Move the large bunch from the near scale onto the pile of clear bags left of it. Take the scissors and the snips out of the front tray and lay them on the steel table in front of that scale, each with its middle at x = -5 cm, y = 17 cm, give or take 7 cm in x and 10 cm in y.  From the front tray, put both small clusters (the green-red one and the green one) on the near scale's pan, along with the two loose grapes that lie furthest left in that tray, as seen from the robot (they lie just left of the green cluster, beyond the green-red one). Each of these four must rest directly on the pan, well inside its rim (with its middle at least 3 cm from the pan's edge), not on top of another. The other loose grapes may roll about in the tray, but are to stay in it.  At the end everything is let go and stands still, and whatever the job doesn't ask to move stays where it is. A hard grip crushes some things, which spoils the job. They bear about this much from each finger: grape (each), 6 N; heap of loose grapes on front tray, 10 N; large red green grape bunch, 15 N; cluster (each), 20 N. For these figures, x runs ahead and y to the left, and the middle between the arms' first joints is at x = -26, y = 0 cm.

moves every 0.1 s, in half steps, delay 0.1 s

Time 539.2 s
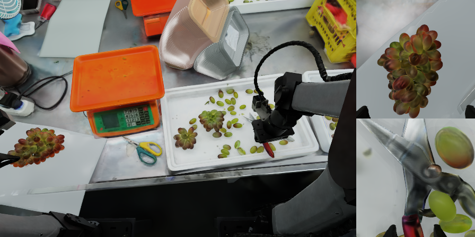C564 R559657305500600499598500519036 L378626293520593532565512425093

R500500500500500500476
R500500500500500500476
R500500500500500500487
R500500500500500500494
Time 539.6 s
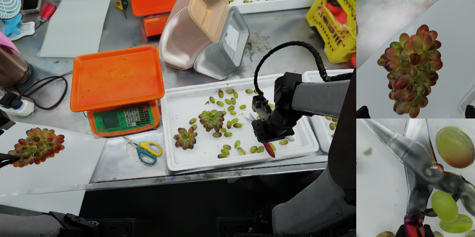C564 R559657305500600499598500519018 L378626293520593532565512425093

R500500500500500500494
R500500500500500500494
R500480500500500500504
R500462500
R500430500
R501398503
R488374509507502499500
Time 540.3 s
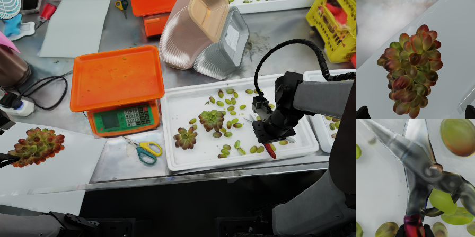C564 R559653303500600497598501519017 L378626293520593532565512425093

R470368504505502498500
R442402489503504499500
R418438479498506499500
R410464474498512499500
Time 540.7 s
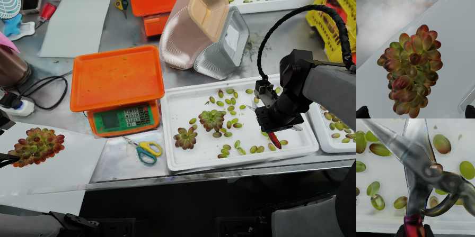C564 R554637306501600502598498521017 L378626293520593532565512425093

R439476478498514499500
R442482482500516500500
R437484486503518499500
R419486486504516497500
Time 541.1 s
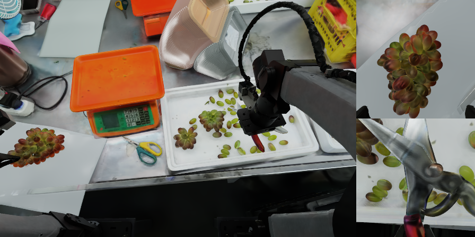C564 R542635303502600499598498519017 L378626293520593532565512425093

R433484489505514498500
R436484488505516498500
R433484489507518499500
R420484489506518497500
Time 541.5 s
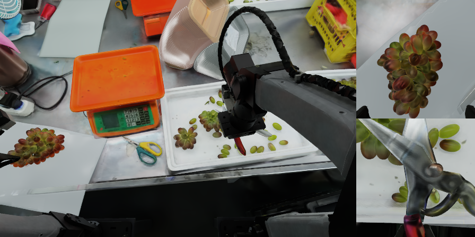C564 R529635301503600499598498518017 L378626293520593532565512425093

R437484491505516498500
R439484495507518499500
R434484501508520498500
R418484501508518498500
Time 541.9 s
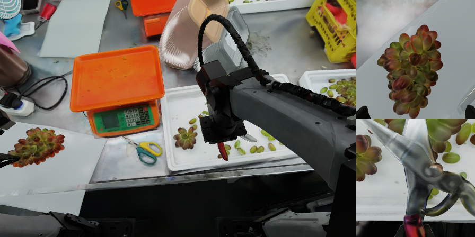C564 R518635297504600500599496515017 L378626293520593532565512425093

R429486505507514499500
R435486503507518499500
R431486501506518497500
R415486502508516498500
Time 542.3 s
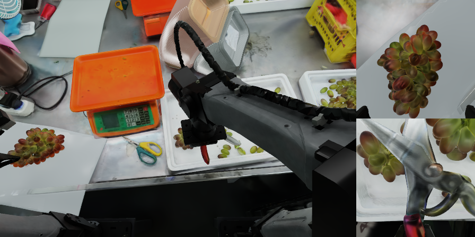C564 R507635296505600501599495512017 L378626293520593532565512425093

R430486503508514498500
R436490502508516498500
R434492501506518497500
R416494500506516497500
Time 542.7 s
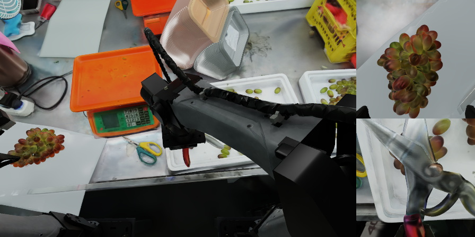C564 R495635294506600502599494509017 L378626293520593532565512425093

R430492499507512499500
R435494499508514498500
R433498498506516497500
R416502500508514498500
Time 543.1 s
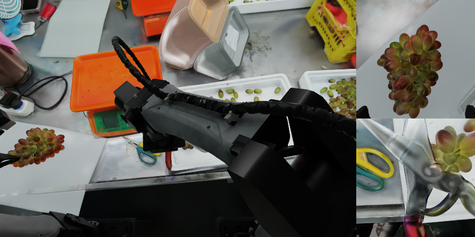C564 R483637293507600502600493507017 L378626293520593532565512425093

R432500500508512498500
R436498497506514497500
R433498498506514497500
R418502497508514498500
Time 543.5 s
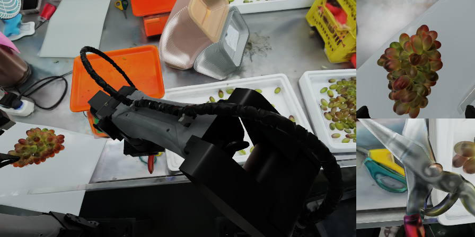C564 R471639292507600503600493504017 L378626293520593532565512425093

R437502495506510497500
R440502493507512495500
R437502495506512494500
R423504495507512495500
